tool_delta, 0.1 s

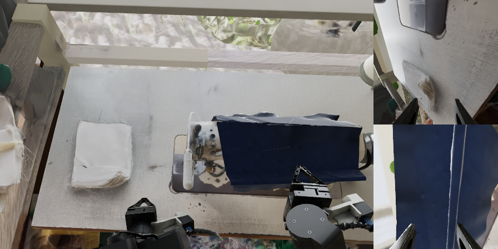R 231 593 150, 12 48 87, 3 87 -49, 54. L -103 739 111, -7 75 66, 6 66 -75, 48. Camera 822, 0 91 42, 100 0 0

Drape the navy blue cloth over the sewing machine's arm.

R501500490499496500501 L500500500500500500501
